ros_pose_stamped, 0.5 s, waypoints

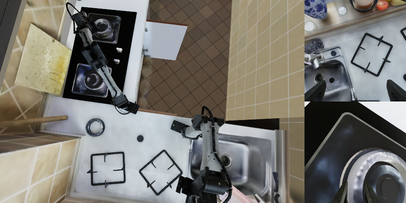R -447 -681 44, -61 -24 -75, -62 73 28, 26. L 275 273 328, 50 2 -87, -2 -100 -3, 94. Camera 53 3 1070, -14 -6 -99, -38 92 0
right_pose: {position: {x: -0.4468, y: -0.6807, z: 0.0443}, orientation: {x: 0.367, y: -0.861, z: -0.013, w: 0.351}}
right_gripper: {position: 0.0259}
left_pose: {position: {x: 0.2750, y: 0.2727, z: 0.3285}, orientation: {x: -0.966, y: 0.013, z: -0.256, w: 0.014}}
left_gripper: {position: 0.0940}

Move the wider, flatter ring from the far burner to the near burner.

right_pose: {position: {x: -0.4546, y: -0.6924, z: 0.0723}, orientation: {x: 0.360, y: -0.847, z: 0.008, w: 0.392}}
right_gripper: {position: 0.0000}
left_pose: {position: {x: 0.2749, y: 0.2726, z: 0.3285}, orientation: {x: -0.966, y: 0.013, z: -0.256, w: 0.014}}
